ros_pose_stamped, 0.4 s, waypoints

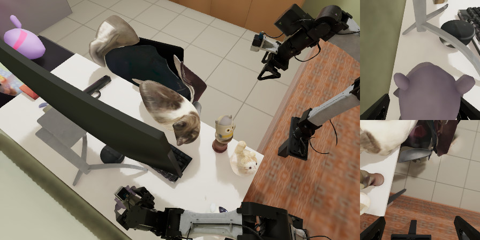R 273 -272 297, 43 1 -90, 2 -100 -1, 95. L 583 321 83, 84 -14 -53, -22 -97 -9, 86. Camera 354 380 852, 20 -49 -85, -93 -37 0
right_pose: {position: {x: 0.2733, y: -0.2723, z: 0.2967}, orientation: {x: -0.976, y: -0.008, z: -0.218, w: 0.004}}
right_gripper: {position: 0.0946}
left_pose: {position: {x: 0.5826, y: 0.3212, z: 0.0830}, orientation: {x: 0.865, y: -0.122, z: 0.486, w: 0.015}}
left_gripper: {position: 0.0861}

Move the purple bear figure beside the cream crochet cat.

right_pose: {position: {x: 0.2732, y: -0.2722, z: 0.2968}, orientation: {x: -0.976, y: -0.008, z: -0.218, w: 0.005}}
left_pose: {position: {x: 0.5878, y: 0.3165, z: 0.0864}, orientation: {x: 0.863, y: -0.121, z: 0.491, w: 0.012}}
left_gripper: {position: 0.0779}
